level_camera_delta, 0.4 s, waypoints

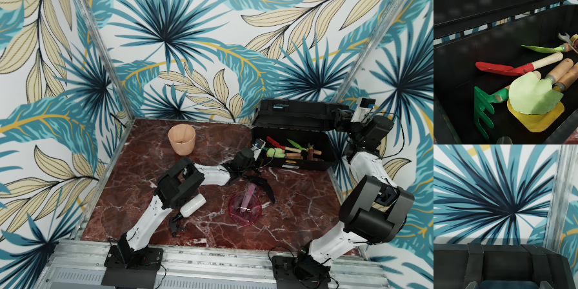R 535 488 588, 5 3 100, 100 -1 -5, 45. L 226 711 534, 66 28 70, 73 0 -69, 0. Camera 817, 2 77 63, 100 -3 0

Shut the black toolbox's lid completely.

R500564445499496502460 L499508499498500502500
